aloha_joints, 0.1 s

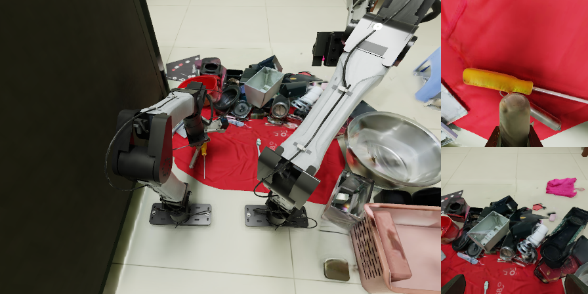R joints -40 69 105 -71 -35 -22, 262 -253 434, 88 0 -48, 0 -100 -1, 92. L joints -10 78 51 -53 0 62, 251 110 81, 17 -3 -98, -94 -31 -15, 23. Camera -251 0 730, 59 4 -81, 3 -100 -2
[-0.176, 1.367, 0.894, -0.922, 0.004, 1.087, 0.25, -0.704, 1.208, 1.825, -1.243, -0.602, -0.382, 1.00]

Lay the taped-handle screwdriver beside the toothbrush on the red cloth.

[-0.191, 1.365, 0.892, -0.920, -0.004, 1.559, 0.00, -0.704, 1.208, 1.825, -1.243, -0.602, -0.382, 1.00]
